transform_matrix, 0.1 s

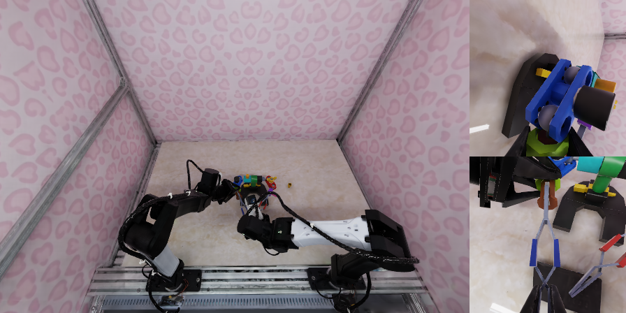R 192 15 115, 66 27 -70, 31 -95 -7, 11. L 342 67 87, 43 -70 -57, 24 -53 82, 34. Camera -133 67 872, 66 0 -75, -1 -100 -1
right matrix: 0.686 0.313 0.657 0.192 0.175 -0.947 0.269 0.015 0.707 -0.069 -0.704 0.115; gripper: 0.011
left matrix: 0.870 0.235 0.434 0.342 0.489 -0.526 -0.695 0.067 0.065 0.817 -0.573 0.087; gripper: 0.034

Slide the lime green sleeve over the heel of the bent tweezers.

right matrix: 0.661 0.315 0.681 0.191 0.250 -0.948 0.196 0.015 0.708 0.041 -0.705 0.111; gripper: 0.000
left matrix: 0.870 0.235 0.434 0.342 0.489 -0.526 -0.696 0.067 0.064 0.818 -0.572 0.087; gripper: 0.000
